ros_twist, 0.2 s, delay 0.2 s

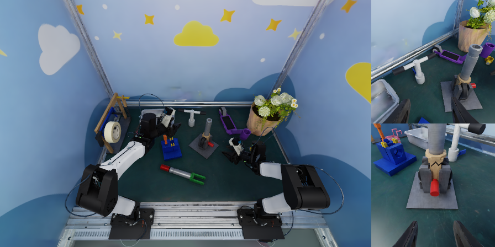R 322 -184 93, 59 71 -39, 77 -64 -2, 44. L 400 104 250, 70 -66 -28, -69 -73 -1, 54. Camera -142 54 870, 65 0 -76, 0 -100 0

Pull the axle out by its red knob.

right_twist: {linear: {x: 0.021, y: 0.030, z: -0.011}, angular: {x: -0.03, y: 0.00, z: 0.03}}
right_gripper: {position: 0.043}
left_twist: {linear: {x: 0.000, y: 0.000, z: 0.000}, angular: {x: 0.00, y: 0.00, z: 0.00}}
left_gripper: {position: 0.055}
